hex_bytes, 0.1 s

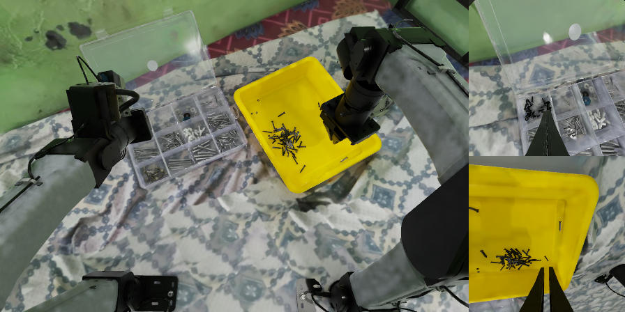R 225 518 233, 5 99 -10, 48 -11 -87, 9. L -236 524 287, -6 74 67, 98 -7 17, 2. Camera 622, -1 94 35, 100 1 0

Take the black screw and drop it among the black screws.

8198118397CE81E810E957E07EC83181D8007FFFFF
